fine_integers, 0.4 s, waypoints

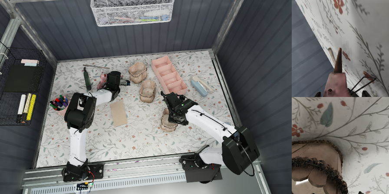R 218 -209 68, 19 -6 -98, -31 -95 0, 45. L 560 165 41, 84 25 -47, -53 28 -80, 42. Camera -83 -29 936, 47 -2 -88, -9 -100 -2
21789,-20884,6832,30552,-4821,3021,4453,55997,16533,4112,-13738,15950,-5176,4219

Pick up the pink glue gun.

21794,-20881,6837,30553,-4821,3024,4382,56769,16798,4577,-13864,15335,-5506,4268
